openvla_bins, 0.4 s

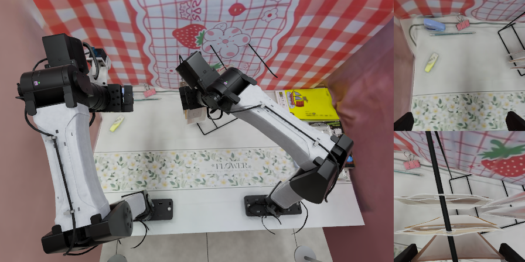R 8 -117 647, -15 -18 97, 97 -22 11, 84. L -230 -83 559, -1 -6 100, 100 -2 1, 95. Camera 799, 1 -39 -92

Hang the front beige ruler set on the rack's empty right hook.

134 138 126 127 129 126 211 128 128 128 128 128 128 255
